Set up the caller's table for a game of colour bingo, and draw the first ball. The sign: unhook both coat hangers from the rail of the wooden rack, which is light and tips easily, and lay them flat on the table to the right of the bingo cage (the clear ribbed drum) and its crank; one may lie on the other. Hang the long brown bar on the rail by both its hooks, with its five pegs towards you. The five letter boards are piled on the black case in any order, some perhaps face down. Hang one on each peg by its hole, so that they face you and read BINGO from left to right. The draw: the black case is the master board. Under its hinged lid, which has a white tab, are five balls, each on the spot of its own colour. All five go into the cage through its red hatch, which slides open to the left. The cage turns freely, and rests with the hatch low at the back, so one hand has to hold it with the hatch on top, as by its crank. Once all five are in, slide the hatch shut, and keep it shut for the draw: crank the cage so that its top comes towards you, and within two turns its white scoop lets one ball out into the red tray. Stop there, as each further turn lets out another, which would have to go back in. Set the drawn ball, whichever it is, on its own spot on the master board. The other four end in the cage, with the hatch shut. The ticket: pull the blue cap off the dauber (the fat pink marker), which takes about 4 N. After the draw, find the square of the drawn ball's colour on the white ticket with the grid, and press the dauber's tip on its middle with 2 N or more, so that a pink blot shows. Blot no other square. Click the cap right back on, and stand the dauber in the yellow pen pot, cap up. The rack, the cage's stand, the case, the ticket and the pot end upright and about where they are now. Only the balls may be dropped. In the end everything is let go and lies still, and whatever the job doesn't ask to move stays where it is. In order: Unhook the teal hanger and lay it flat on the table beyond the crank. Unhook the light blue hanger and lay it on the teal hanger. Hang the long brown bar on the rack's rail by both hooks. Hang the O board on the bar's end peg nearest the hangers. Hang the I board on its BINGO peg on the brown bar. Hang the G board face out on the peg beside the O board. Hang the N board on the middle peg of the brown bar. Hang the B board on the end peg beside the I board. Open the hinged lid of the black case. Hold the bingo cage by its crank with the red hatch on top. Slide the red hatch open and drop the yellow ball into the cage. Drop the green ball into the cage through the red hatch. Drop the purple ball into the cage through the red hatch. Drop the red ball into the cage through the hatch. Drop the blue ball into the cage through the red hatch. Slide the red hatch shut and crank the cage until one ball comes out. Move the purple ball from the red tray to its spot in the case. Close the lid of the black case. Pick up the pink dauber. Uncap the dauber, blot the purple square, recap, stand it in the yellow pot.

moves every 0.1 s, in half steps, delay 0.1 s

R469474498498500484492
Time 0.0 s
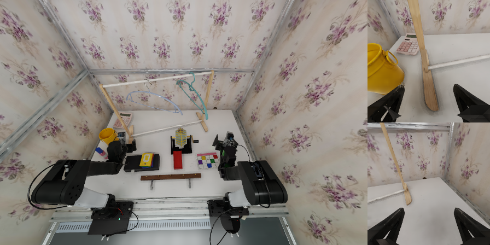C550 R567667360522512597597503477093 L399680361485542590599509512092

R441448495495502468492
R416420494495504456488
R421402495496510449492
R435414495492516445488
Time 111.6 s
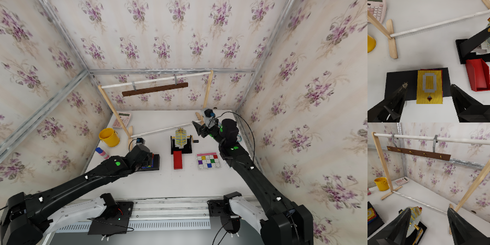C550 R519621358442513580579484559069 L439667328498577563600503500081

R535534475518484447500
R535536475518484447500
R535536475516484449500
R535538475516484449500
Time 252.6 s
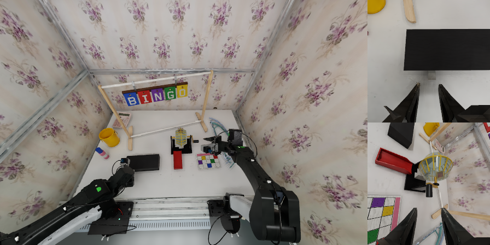C550 R530659345427549548496427568045 L417687306493582557600504508036

L510504521504504496500
L510504521504504496500
L507510521
L506512520
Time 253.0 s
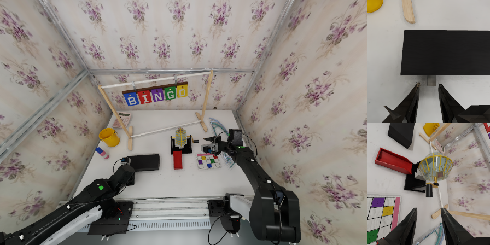C550 R530659345427549548496427568045 L418689308493582557600502508036

L507508521
L507502518
L509498514504504499500
L507496513
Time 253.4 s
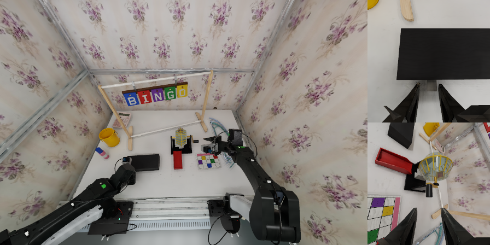C550 R530659345427549548496427568045 L418691309494582557600503507036

L504496510
L503498508503502500495
L503498508503500500495
L503498506503500500495
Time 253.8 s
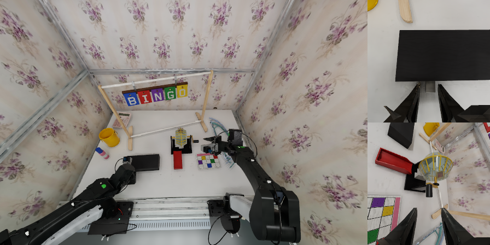C550 R530659345427549548496427568045 L418691310494582557600502507033

L501498504503500500495
L500498503503500500495
L500498503501500501495
L499498501501500501495
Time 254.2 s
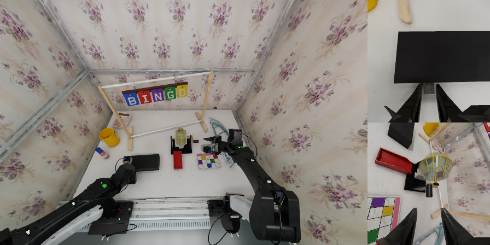C550 R530659345427549548496427568045 L419691311495581558600502506027

L499498501501500501495
L499498501500500500495
L499498501500500500495
L499498501500500500495
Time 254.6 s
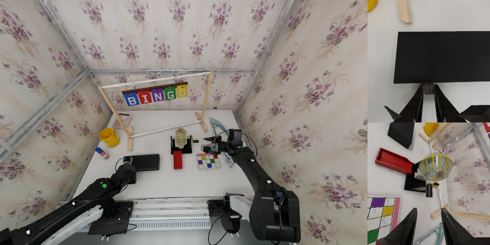C550 R530659345427549548496427568045 L419691311495581558600502506020

L500498500500500500495
L500498500500498500495
L499498501500498500495
L499498501500498500495
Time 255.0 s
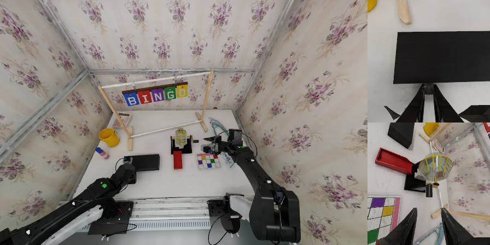C550 R530659345427549548496427568045 L419691311495581558600502506016

L497498500500498500495
L499498501500498500509
hold
hold
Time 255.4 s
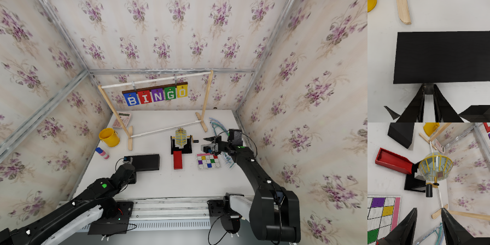C550 R530659346427549548496427568045 L419691311495581558600502506016

hold
L499484501494500500500
L499470504489500500500
L499454510483500500500
L502446513479502499500
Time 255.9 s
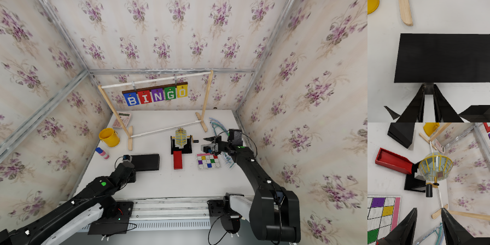C550 R530659346427549548496427568045 L418688312494583555600502507016

L500444520475504498500
L502444524472506498500
R485510507 L502448530469508498500
R468518516 L503452537469508498500
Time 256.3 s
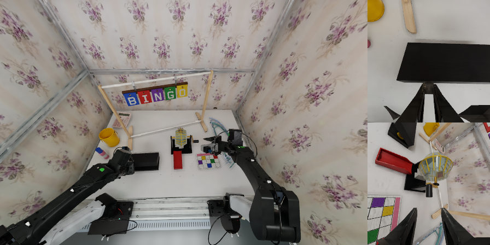C550 R530659346427549548496427568045 L417679316493590544600503509017

R458526523 L503458542470508496500
R459532527 L504460551474508495500
R468534527500506497500 L504468554474508495500
R471534527500508497500 L504474557474508495500
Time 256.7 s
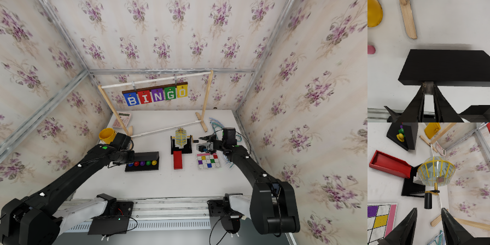C550 R523661348426548546494427568045 L417672325494596528600504508017

R474532527501508499500 L504484557472506495500
R476532524500508500500 L505492552473506493500
R485526519500508500500 L506498534480506495500
R495518511500506497500 L507504524482506493500
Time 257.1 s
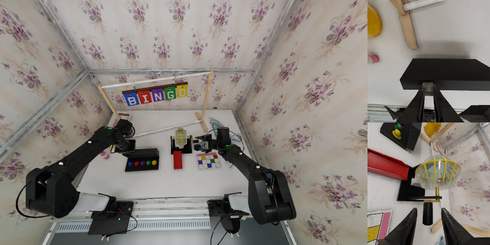C550 R518665352426549546494427568045 L416670336494599516600505507017

R500512506500506497500 L509506517483504495500
R501512501 L507506521483504495500
R501512501 L507508518486504495500
R501512501 L507506507489504495500
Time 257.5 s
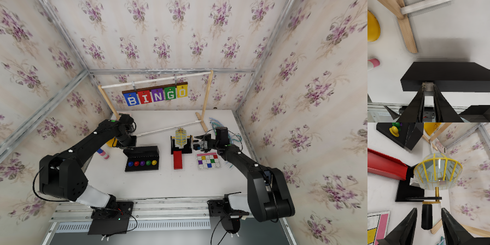C550 R517665353427549547495426567045 L416670340494599509600505506016

R501512499 L509508506490502493500
R500512497 L509508506490502493500
R500508497 L509510508489502495500
L507512510489502495500
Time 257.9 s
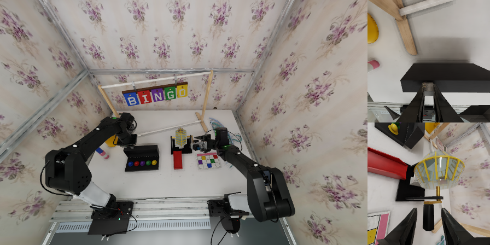C550 R517666353428549548495427568045 L416671343495600505600504506016

L509512508489502495500
R500500500500500500467 L509510503491502494500
R500502500500500500467 L510508496494502494500
R500500500500500500482 L510506493494502494500
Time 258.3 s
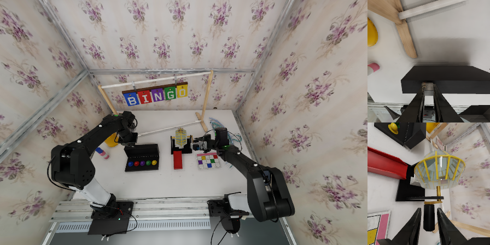C550 R517667353428550549495427568030 L415672346495600503600504506016

R500500500500500500495 L510506493494502494500
R500500500500500500495 L510506493494502494500
R500500500500500500495 L510506493494502494500
R500500500500500500505 L510506493494502494500
L507506493496502496500
L507504493494502497500
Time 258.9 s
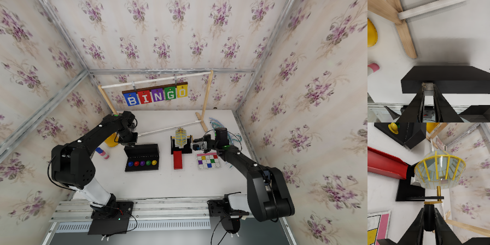C550 R517667353428550549495427568018 L415672346496600503600504506016

L508504491
L508504491
L507504490
L506504491
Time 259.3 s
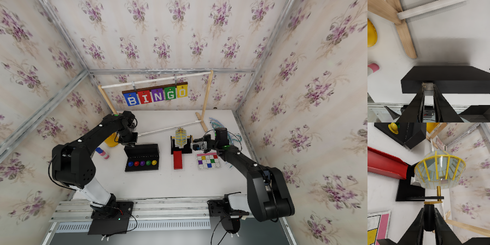C550 R517667353428550549495427568018 L415672346496600502600504506016

L504504493
L503504491
L503504491
L503504491497500497528
L503504491497500497528
L499502499501500501516
L492498503503500506500
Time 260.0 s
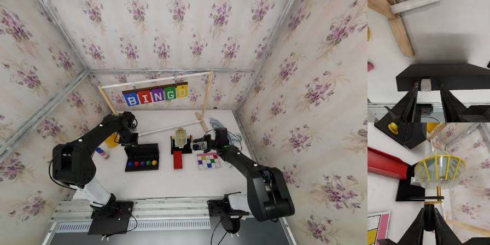C550 R517667353428550549495427568018 L417673345499600499600501506043

L492498503503500506500
L492498503503500506500
L492474503503500506500
L492450503503500506500
L494428500506500506500
L496416507510500504500
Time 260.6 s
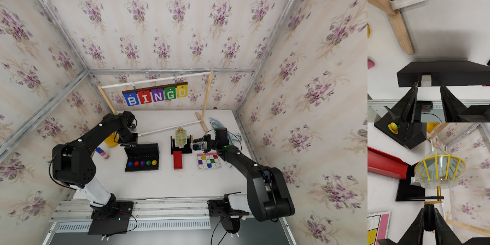C550 R517667353428550549495427568018 L417670344499600497600501506044

R501514493 L510434481520500505500
R501530487 L523448456527500507500
R501540490 L534466436535500507500
R501544493 L536474440547498506500
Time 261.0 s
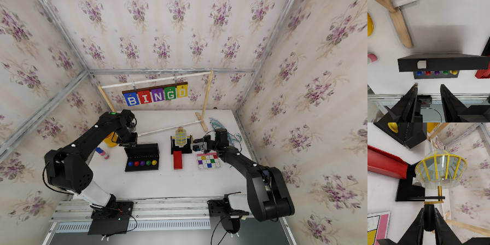C550 R517668353428548550495425566018 L420664337499600499600501504044

R500544494 L529484461550494506500
R500542500 L529490470552490506500
R500540503494498500500 L531490477554488505500
R500540503494498500500 L529488481552488504500
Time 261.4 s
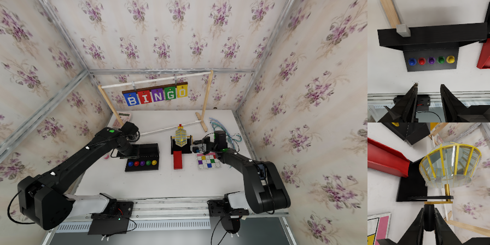C550 R517673354428548550496425566018 L427665322498599512600502500044

R500530497494498500500 L517480503545486502500
R499532504494498500500 L505476527537484499500
R499536510493498502500 L496476538530484501500
R499534510493498502500 L495478537525488500500
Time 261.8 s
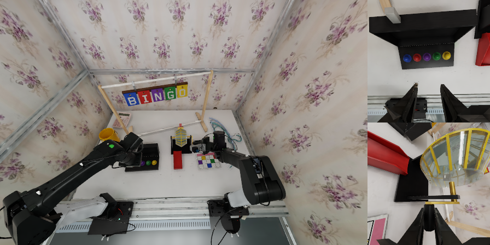C550 R517677356428548551496424565018 L431665316497597523600503501044

R499526513492498500500 L493478533523490500500
R499520510489498500500 L495480531521492501500
R499520513489498500500 L495480531521494501500
R499516510489498500500 L495480526518494501500
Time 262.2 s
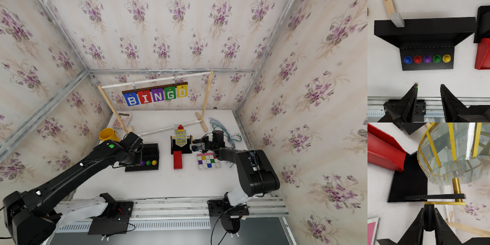C550 R517679359428547551496423564018 L431665317496597525600503504044

R499512507490498502500 L496484518514496500500
R499510507492498500500 L499492510508498500500
R499508510492498500500 L499496504
R499508513492498500500
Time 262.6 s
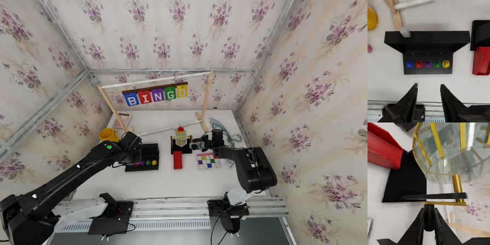C550 R517680362428548551496424565018 L430663321495594533600503506044

R499506510492498500500
R499506504493496502500
R500506500493496502500
R499506499494496500500
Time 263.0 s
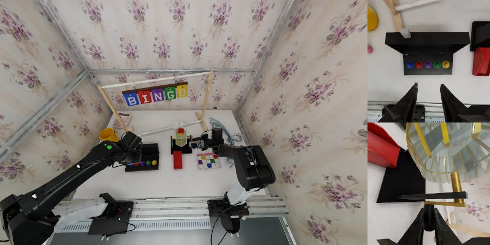C550 R517680364429548551496425566018 L430663321495594533600503507044

R497506497494496500500
R499506496494496500500
R499506496
R499506496
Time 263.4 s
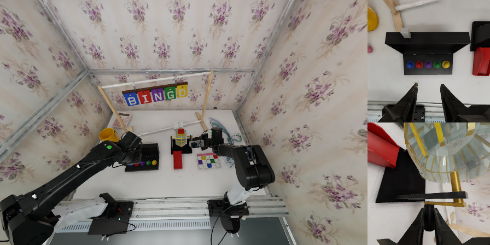C550 R517680364428549550496426567018 L430663321495594533600503507044

R497506494
R500506494
R500504494
R499504496
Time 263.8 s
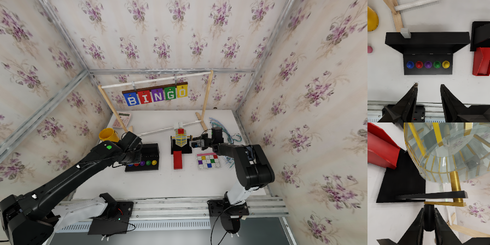C550 R517680364428549549496426567018 L430663321495594533600503507044

R500504497
R500504497
R500504497
R500504497
R500504497
R500504497
R500504497 L523520508507500501500
R500504497 L544540518516500501500
R500504497 L556548526523500503500
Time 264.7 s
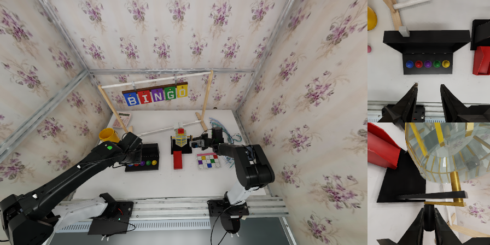C550 R517680364427549549496426567018 L430663320495594533600503506044

R500504497 L561550540530494501493
R500504497 L563546550537490499493
R500504497 L562540551537490497500
R500504497 L554544553535490495500
